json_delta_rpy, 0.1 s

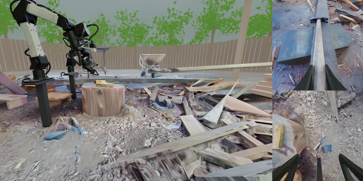R 301 -329 394, 34 -9 -94, -24 -97 1, 93. L 224 543 248, 76 25 -60, 30 -95 0, 28. Camera 523 -1158 404, 12 97 -22, 99 -12 0

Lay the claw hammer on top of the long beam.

{"right": {"rotation": {"roll": 0.0, "pitch": 0.1, "yaw": 0.0}, "grip": 1.00}, "left": {"position": {"x": -0.4, "y": -0.3, "z": -0.2}, "rotation": {"roll": -0.1, "pitch": 0.1, "yaw": -0.2}, "grip": 0.00}}
